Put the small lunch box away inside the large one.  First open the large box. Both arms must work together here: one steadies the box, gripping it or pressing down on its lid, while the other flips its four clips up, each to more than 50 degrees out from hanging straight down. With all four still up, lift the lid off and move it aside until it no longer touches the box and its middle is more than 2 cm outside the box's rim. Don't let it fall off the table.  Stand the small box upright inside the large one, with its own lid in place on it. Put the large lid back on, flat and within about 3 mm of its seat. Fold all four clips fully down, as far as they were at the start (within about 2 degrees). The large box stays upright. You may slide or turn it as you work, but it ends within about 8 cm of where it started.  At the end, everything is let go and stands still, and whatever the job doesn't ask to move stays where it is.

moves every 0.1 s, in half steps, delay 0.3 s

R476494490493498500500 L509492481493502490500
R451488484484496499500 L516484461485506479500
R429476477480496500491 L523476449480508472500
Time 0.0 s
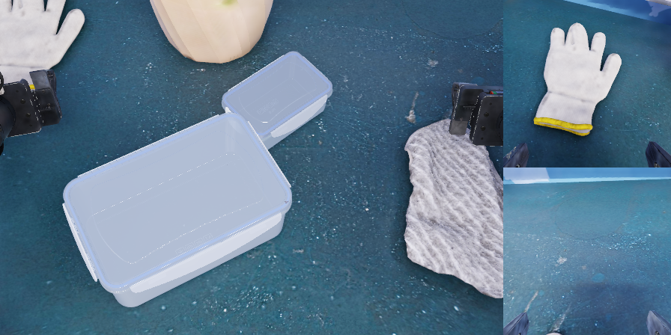C560 R578670376499547588600504500091 L422669382498552586598486511091

R425466478477498499491 L523478444478508469500
R436468480476502500494 L522496445475506472500
R438478473470504499485 L523502444472506471495
R439484467469506498485 L526496447473508470495
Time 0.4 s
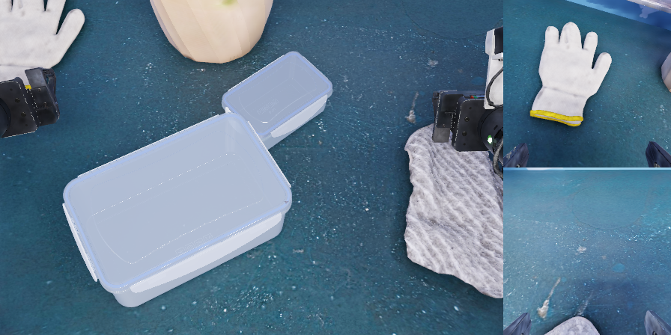C560 R568669373494553584600503505085 L424665378504554584597480509091

R438482466469504498492 L523486449476506470500
R438476466469506498486 L525478450476506470500
R438472466470506499486 L527478448476508470500
R437470467472506498492 L527478446476508470500
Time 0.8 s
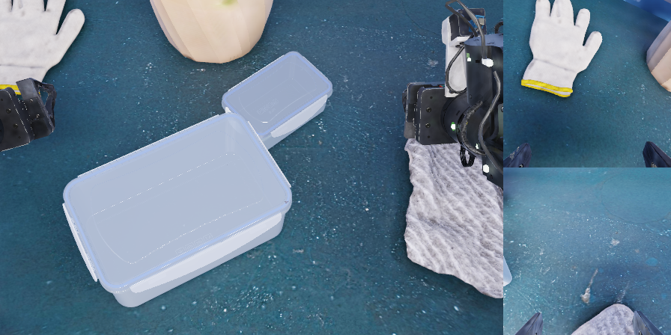C560 R555665369491564576600503509068 L427664370513561578594468509087

R437478464470506497485 L528480443476508470500
R439484463466506495485 L528478440476508470500
R440486462466504495492 L529476442478506469500
R439482463468504496485 L529474442478506469495
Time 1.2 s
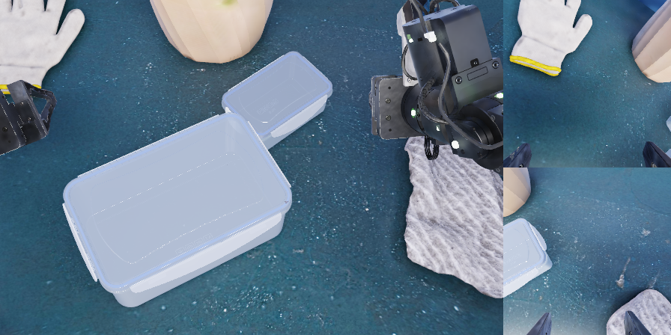C560 R542660365489573567599504512051 L429661363524566572590457509087

R437480461469504495486 L530474439478508469495
R437480461469504495492 L530472439478508469500
R437480461469504495485 L532470438478508469500
R437480461469504495485 L535470435478508469500
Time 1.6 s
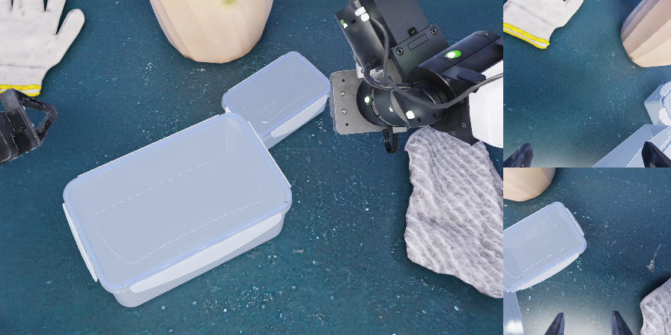C560 R529657360488582555599505514030 L433658356534568565584447512084

R436480460468502496492 L533470437478508469500
R431480456468500496487 L533470437478508469500
R432480453465500496487 L535468435479508468500
R433480452465498496500 L535466435479508468500
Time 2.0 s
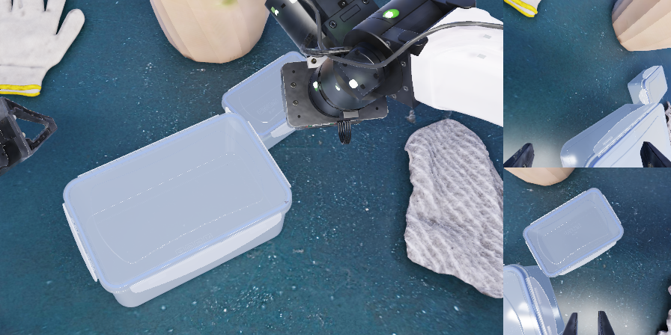C560 R516653357488589544599505515012 L436655348544569558577438515083

R435482451464498494500 L535464433479508468495
R440482452465500493500 L535464435481508470495
R449484453468500493500 L533468439482510471500
R464490457473500493500 L530472449485510476500
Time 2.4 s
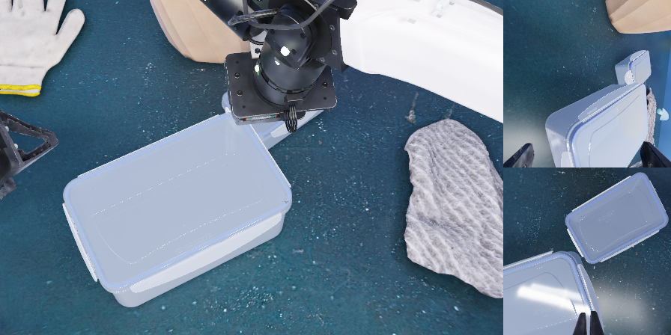C560 R502649353487594532598507517000 L439652340554567550569430519081

R476492460475500493500 L526472454488508477500
R481492467478500494500 L526472457490508480500
R483492470481500494500 L522472462492506481500
R486494473484500495500 L521472465493506483500
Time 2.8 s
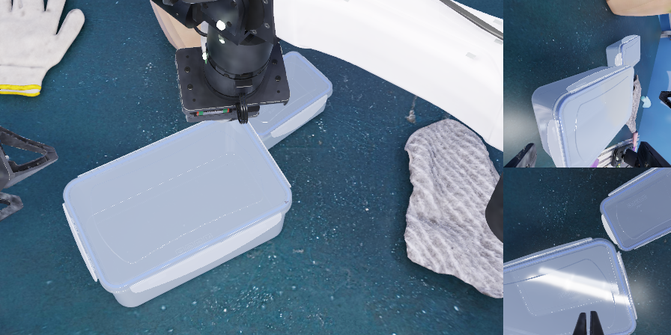C560 R492646349487597520598509518000 L442649334562565544562425524078

R491496474485500493500 L519474472494506485500
R491498477486500495500 L517476473495506486500
R492496479486500495500 L516476474497506485500
R490496480488500497500 L517476475497504485500
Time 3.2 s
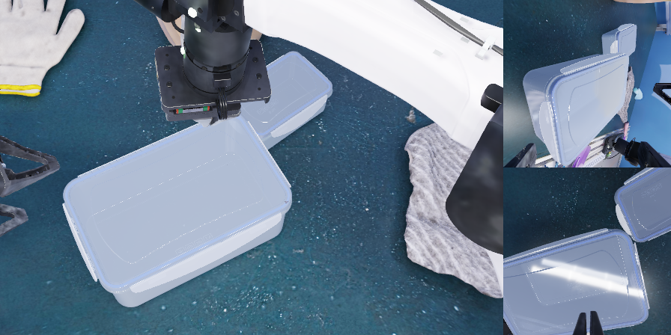C560 R487645346488598514598510518000 L444648330567563540557422526078

R492496481489502495500 L515476477498504487500
R497500482491502494500 L514478482497504490500
R502502486494502495500 L512478486499502491500
R507502485494502495500 L509480489500502493500
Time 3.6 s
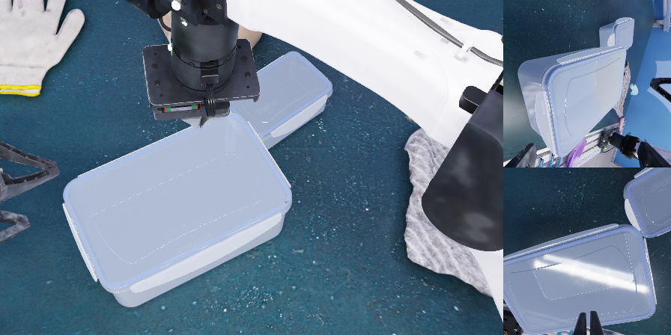C560 R485644345488599510598510518000 L445647328570561538555421527078

R506502488495500496500 L510480490500502493500
R506502488495500496500 L510480490500502493500
R505502489495500496500 L507484493501502494500
R506500491 L505490494
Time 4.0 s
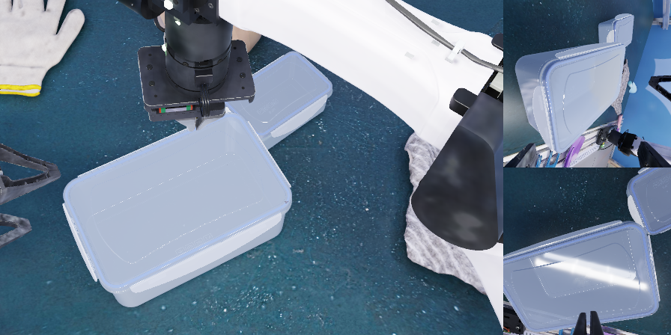C560 R484644344488599509598510518000 L445646327571561537554420528078

R503500493 L502496496
hold
hold
hold
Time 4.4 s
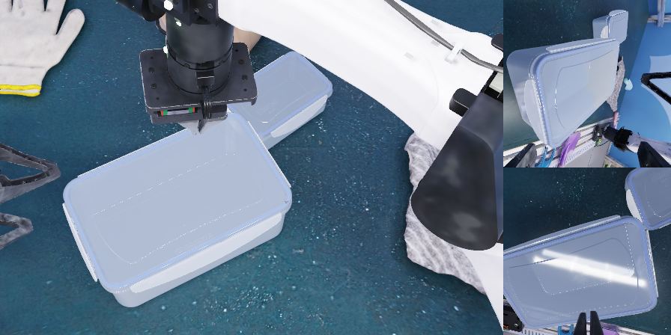C560 R485644343490599507598509518000 L446644326572559536552419527078

hold
hold
R498520501 L501520502505500496500
R500540500 L501540502507502493500
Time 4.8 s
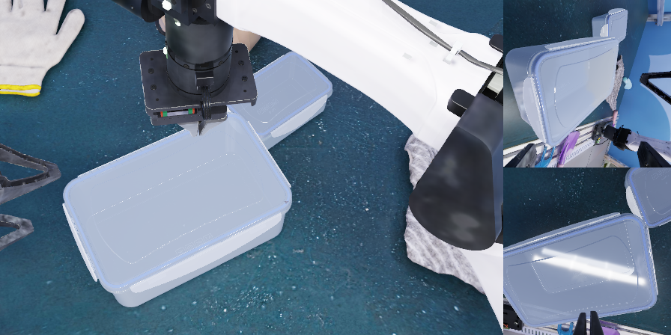C560 R485644343490599506598509518000 L446644325573558536552419527078

R502562499 L504564499509502486500
R502560499 L507574500510502483500
R495542504507500510500 L508572501515502479500
R490524507511500515500 L509566506518502480500
R487516509512500516500 L510560507518502480500
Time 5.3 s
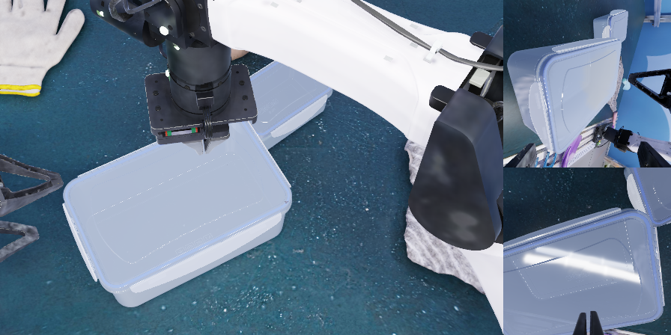C560 R487654342495600503598504517000 L446650325575554538548416526078

R489518508511500515500 L513552508518502480500
R500526500504500505500 L519532513515500487500
R513540491498500494500 L527514520513500493500
R528562480490500483500 L529500523510500497500
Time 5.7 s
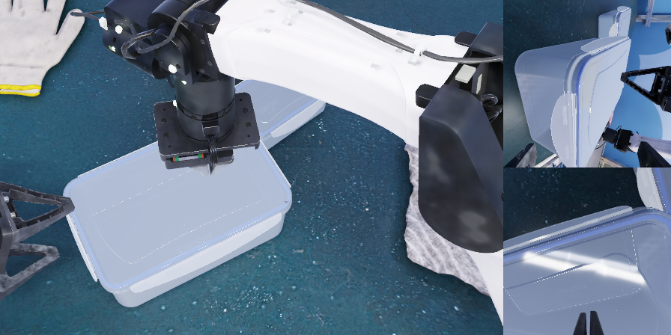C560 R487663341495600503598505517000 L448661325580545540539411523078

R543586471483500473500 L526498526502496496500
R550594466481500470500 L514508522492492496500
R548592468481500470500 L511490522498494494500
R548592468481500470500 L509468523508498494500
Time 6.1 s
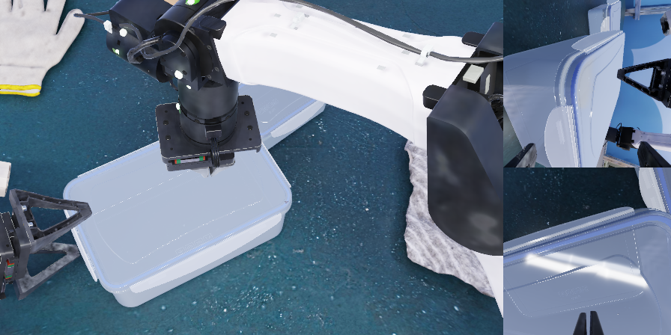C560 R487663341493600504598506517000 L453662326583538540536408513078

R547592469481500470500 L507464520514500495500
R545592470482500471500 L506460518518502494500
R545592470482500471500 L501460514520504493500
R545592470482500471500 L495460511521504495500
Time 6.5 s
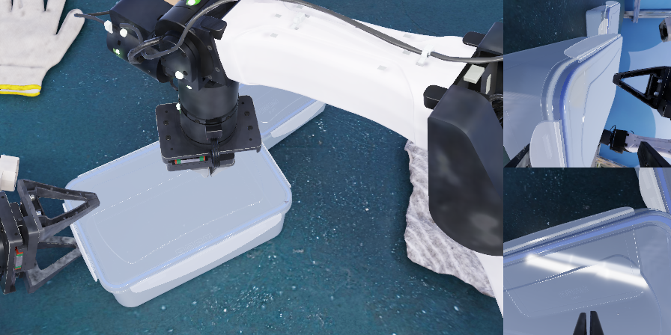C560 R487663341493600504598506517000 L454662327583538541533407518078

R547592469481500470500 L492456506520506493500
R547592469481500470500 L491450504521506492500
R547592469481500470500 L492446503521508492500
R547592469481498470500 L494444499521508492500
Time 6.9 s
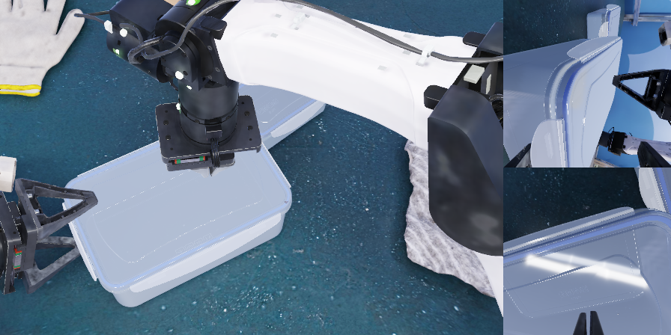C560 R487663341493600504598507517000 L453661328583538542532407519078

R547592469481498470500 L497444500520510493500
R547592469481498470500 L499444498520510493500
R547592469481498470500 L503446498517510493500
R545592467481498470500 L503448498514508495500
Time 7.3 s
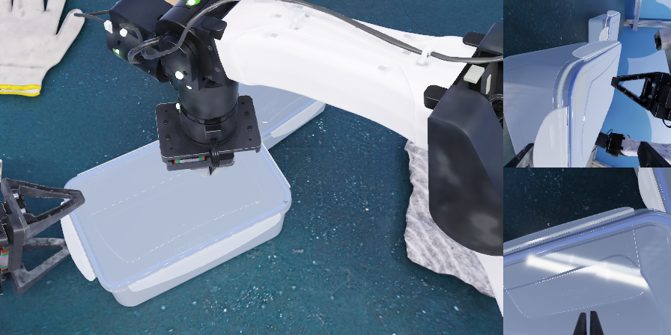C560 R487663341493600505598507517000 L450660327581539543532408522078

R545592467481498470500 L497458492510508497500
R545592467481498470500 L488470487506506498500
R547592469481498470500 L482470481502506496500
R545592467481498470500 L480468472502506496500
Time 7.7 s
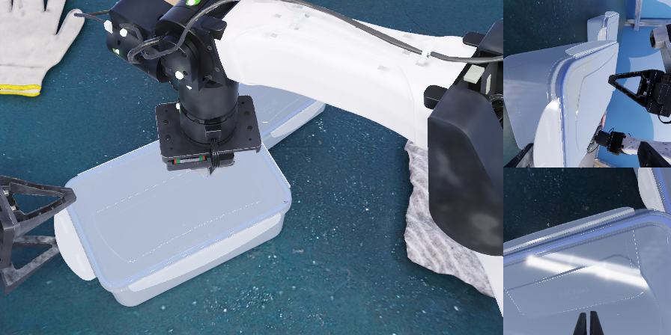C560 R487663341493600505598506517000 L449657326581541543535409520078

R545592467481498470500 L479482495503518498500
R545592467481498470500 L480500520503528500500
R547592469481498470500 L486514525502530503500
R545592467481498470500 L499526540505532506500
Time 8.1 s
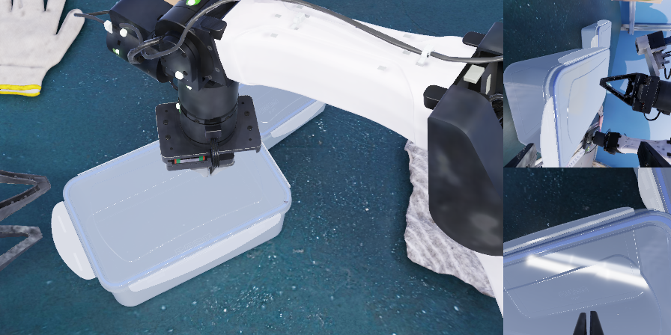C560 R487663341493600505598506517000 L443652327580539545534408520078

R545592467481498470500 L512532551507534510500
R545592467481498470500 L516536560503536508500
R547592469481498470500 L527538564499532506500
R547592469481498470500 L538538563498530504500
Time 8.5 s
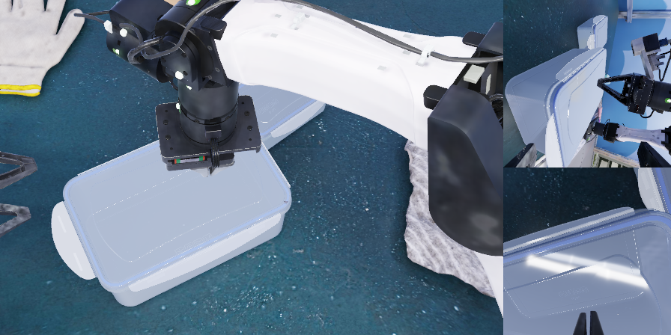C560 R487663341493600505598506517000 L441652333586538534535407514078

R545592467481498470500 L548536556498528504500
R545592467481498470500 L556536553498528501500
R545592467481498470500 L562534552497528500500
R545592467481498470500 L562530544496528498500
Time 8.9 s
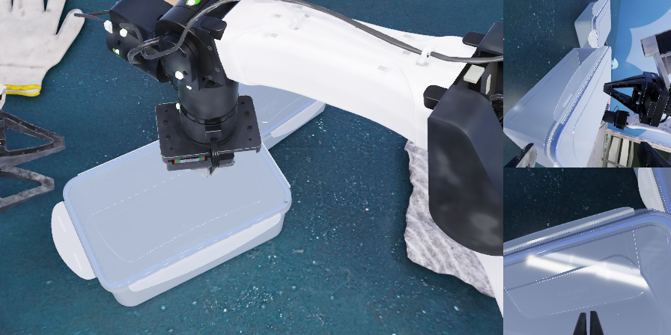C560 R487663341493600505598506517000 L446656344590539517539408504078

R547592469481498470500 L560526535495526496500
R545592467481498470500 L553522526496524495500
R545592467481498470500 L551518515494522495500
R545592467481498470500 L544516510494520495500
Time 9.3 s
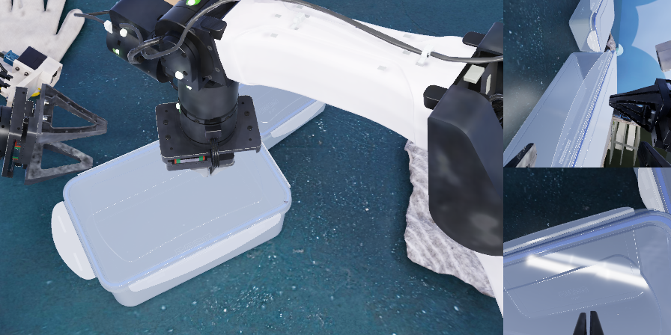C560 R487663341493600505598506517000 L455661352592539503540408496078

R545592467481498470500 L530512498494512495500
R547592469481498470500 L526510491492512496500
R547592469481498470500 L523510488492514496500
R545592467481498470500 L527512490492516496500
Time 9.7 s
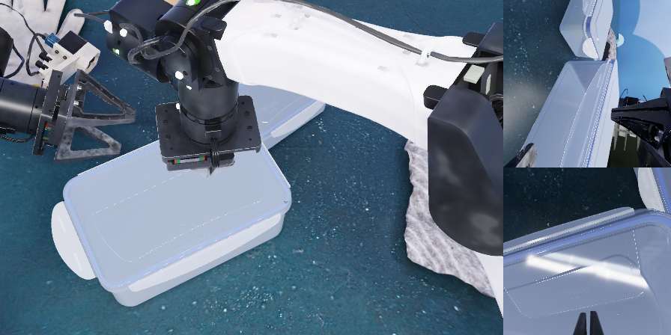C560 R487663341493600505598506517000 L462663357592538493538408490078

R545592467481498470500 L528512487492516496500
R545592467481498470500 L525510484489514495500
R547592469481498470500 L524510485489514495500
R547592469481498470500 L522510486490514497500
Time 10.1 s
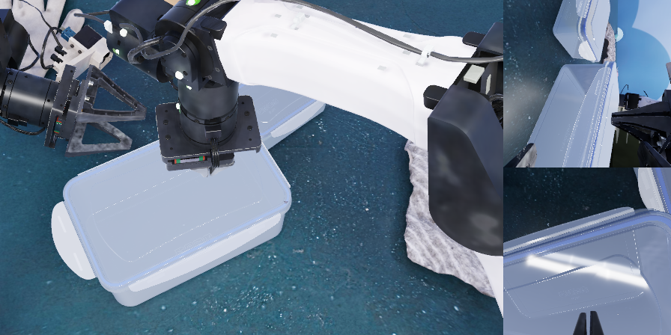C560 R487663341493600505598506517000 L465663359592537488536408487078

R545592467481498470500 L517510483489510498500
R545592467481498470500 L513508481489506498500
R545592467481498470500 L510508480487504499500
R547592469481498470500 L509508481487504499500
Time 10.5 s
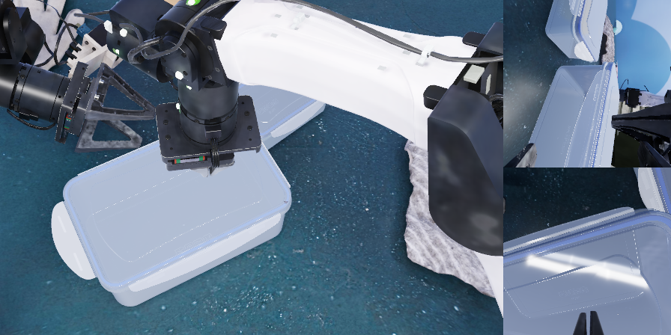C560 R487663341493600505598506517000 L468664359591536483534407484078

R547592469481498470500 L509508481487504499500
R545592467481498470500 L508508484489502498500
R545592467481498470500 L507508485490502500500
R547592469481498470500 L503506490493500500500
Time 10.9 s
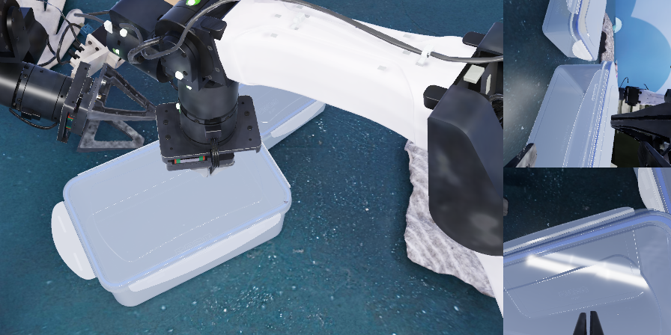C560 R487663341493600505598506517000 L468664359591536481534407484078

R545592467481498470500 L501504492494500499500
R545592467481498470500 L500504493
R545592467481498470500 L500504493
R545592467481498470500 L499504496
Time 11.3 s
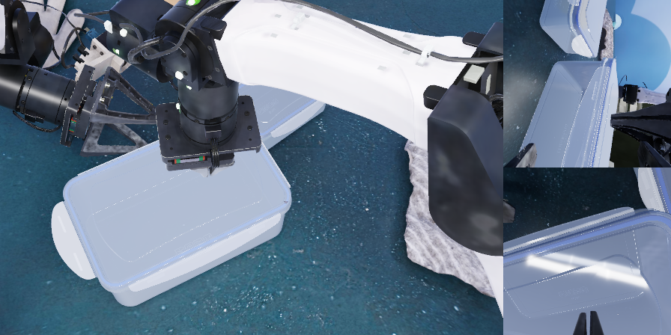C560 R487663341493600505598506517000 L469664358591535479533407486078

R547592469481498470500
R545592467481498470500
R545592467481498470500
R545592467481498470500
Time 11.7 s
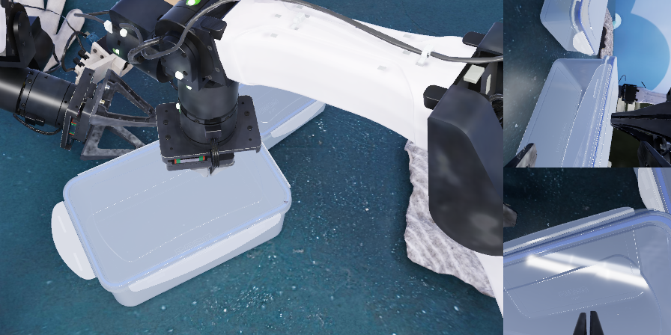C560 R487663341493600505598506517000 L469665357591535479533406488078

R545592467481498470500 L508500487
R547592469481498470500 L516500474500502500500
R547592469481498470500 L521496468
R545592467481498470500 L521484475508502501500
R545592467481498470500 L514466492513500501500
R544592468482498471500 L513458493507500500500
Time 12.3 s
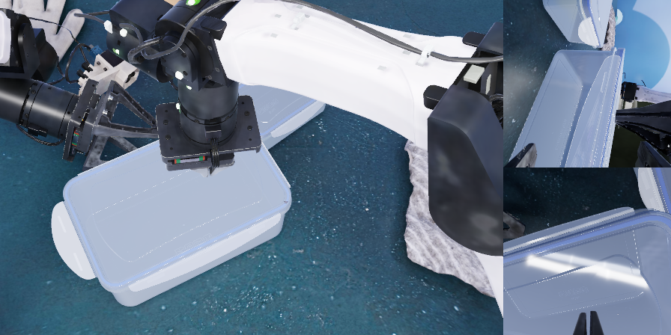C560 R487663341493600505598506517000 L470667353591534476533406492078

R545592470482498471500 L515444497499498491500
R545592470482498471500 L517432500495496484500
R547592469481498470500 L516428508500494480500
R545592467481498470500 L515422517505492476500
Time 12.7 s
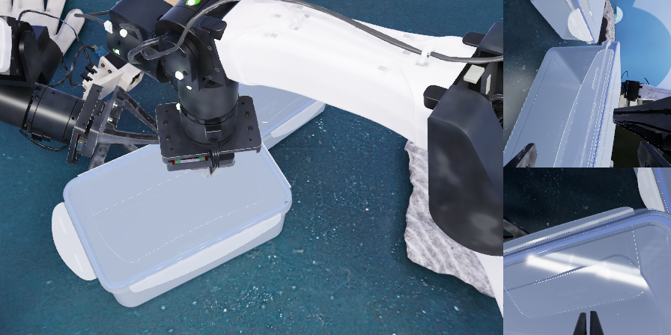C560 R487663341493600505598506517000 L472665352591535478533407486078

R547592469481498470500 L508432521506494481500
R545592470482498471500 L502442526507494485500
R545592470482498471500 L502438526504496485500
R545592470482498471500 L500436527502496486500
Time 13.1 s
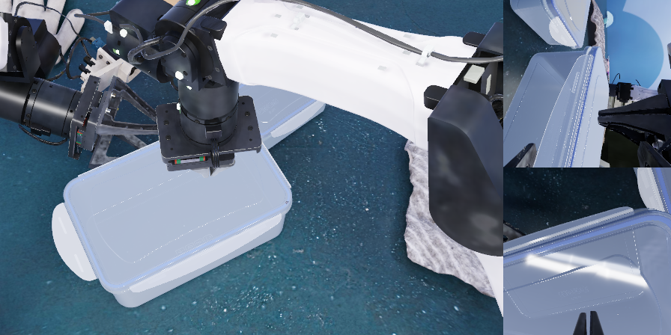C560 R487663341493600504598506517000 L473661352593531480529405487078

R545592470482498471500 L502436526498496487500
R545592467481498470500 L501436522496494488500
R545592467481498470500 L498436518496494491500
R547592469481498470500 L499436516494496492500
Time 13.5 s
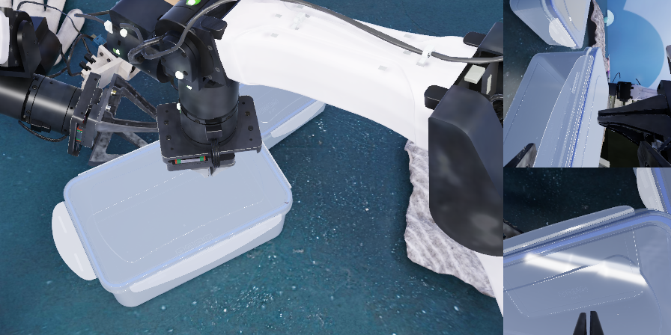C560 R487663341493600505598506517000 L472661353592532479530405486078

R545592470482498471500 L498436511495496494500
R543592471482498471500 L499440508494498495500
R543592471482498471500 L493444507492500499500
R543592471482498471500 L488446511494502505500
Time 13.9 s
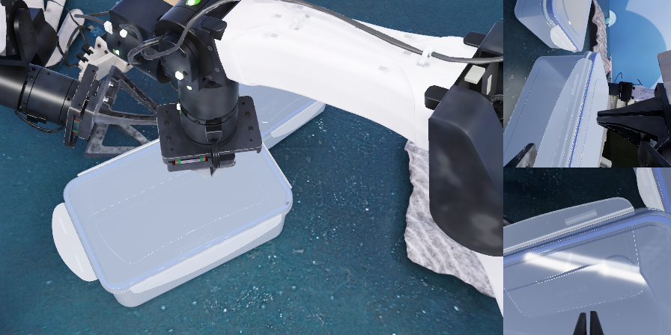C560 R487663341493600504598506517000 L471659355592534479532406485078

R543592471482498471500 L483450517492500503500
R543592471482498471500 L479460525
R529566482489498481500 L481472518501500514500
R516542491493498490500 L487480509506500525500
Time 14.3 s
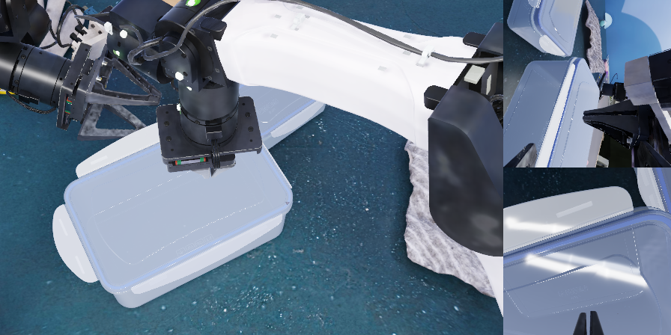C560 R487663341493600504598506517000 L471653357591534478532406486078

R508528497498498497500 L493486500508502531500
R498500501501498502500 L497484500515500538486
R490472507505498506500 L503482500522502544486
R487464509506500508500 L501486504522500541492
